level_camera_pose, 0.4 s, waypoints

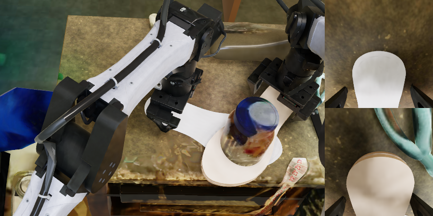R 281 706 440, -1 100 2, 77 2 -64, 92. L 65 707 420, 0 100 -1, 39 0 92, 92. Camera 723, 5 86 51, 100 -6 0
R570676360499600502577502436092 L516677355500600499539500592092

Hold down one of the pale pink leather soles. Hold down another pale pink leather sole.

R570676360499600503577502436075 L516677355500600499539501592075
